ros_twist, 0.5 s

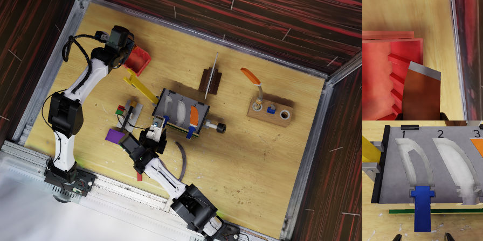R 283 18 110, 77 -5 -64, -6 -100 0, 37. L 566 261 117, 59 5 -81, 79 -22 57, 31. Camera 69 -144 1469, 20 7 -98, 33 -94 0

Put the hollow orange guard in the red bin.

right_twist: {linear: {x: 0.000, y: 0.000, z: 0.000}, angular: {x: 0.00, y: 0.00, z: 0.00}}
right_gripper: {position: 0.038}
left_twist: {linear: {x: -0.002, y: -0.002, z: -0.081}, angular: {x: -0.09, y: -0.01, z: 0.13}}
left_gripper: {position: 0.000}
